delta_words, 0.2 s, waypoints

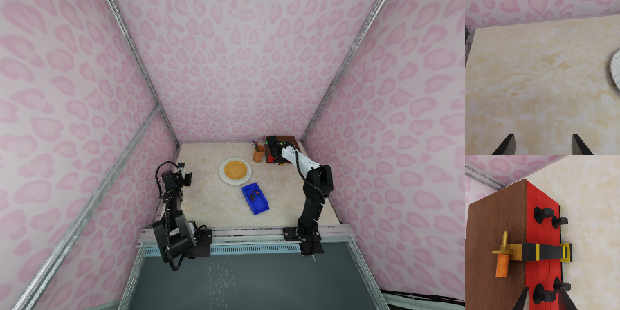R 354 702 584, 59 67 45, -1 57 -82, 23. L -292 736 461, 14 48 87, 99 -1 -15, 42. Camera 887, 0 77 64, 100 1 0

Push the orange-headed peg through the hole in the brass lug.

R left 2 down 1 away 1 tipleft 1 close 1 L right 0 open 1
